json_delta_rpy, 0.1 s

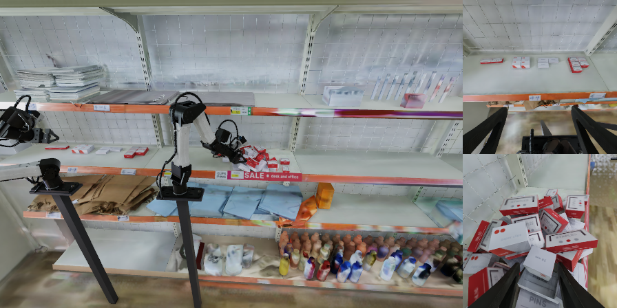R 284 -597 60, 36 -76 -54, -93 -36 -11, 56. L 107 353 237, 84 -2 -55, -1 -100 2, 94. Camera -758 -599 666, 87 6 -49, 7 -100 0

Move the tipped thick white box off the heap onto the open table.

{"right": {"position": {"x": 1.0, "y": -1.1, "z": -0.2}, "rotation": {"roll": -0.2, "pitch": 0.0, "yaw": -0.2}}}
